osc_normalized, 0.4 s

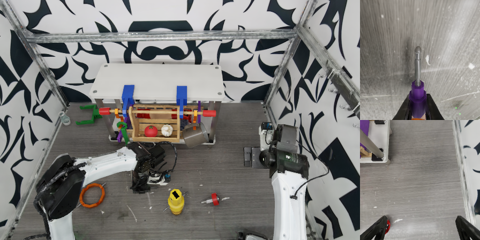R 269 -361 225, 57 -5 -82, -6 -100 2, 93. L 231 78 38, -2 13 -99, -99 -15 0, 19. Camera -110 -83 889, 63 0 -77, -1 -100 -1

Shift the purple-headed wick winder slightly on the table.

[0.000, 0.000, 0.000, 0.000, 0.000, 0.000, -1.00, -0.043, -0.011, 0.046, -0.009, -0.002, 0.380, 1.00]
